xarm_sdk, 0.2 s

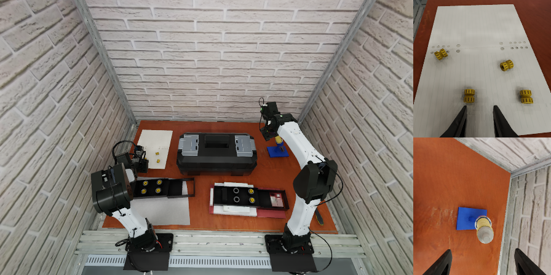R 473 -290 222, 49 -40 -77, 17 -83 54, 67. L 398 416 39, 77 -9 -63, -9 -100 3, 29. Camera -118 60 895, 63 0 -78, 1 -100 1
right.set_servo_cartesian([472.8, -290.5, 221.6, 145.2, -19.7, 24.6])
right.set_gripper_position(608)
left.set_servo_cartesian([397.8, 416.1, 39.4, 177.5, -50.9, -3.2])
left.set_gripper_position(266)

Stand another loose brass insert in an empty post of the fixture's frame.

right.set_servo_cartesian([472.9, -290.4, 221.8, 145.2, -19.7, 24.6])
right.set_gripper_position(602)
left.set_servo_cartesian([409.2, 423.3, 48.2, 179.5, -54.7, -4.6])
left.set_gripper_position(271)
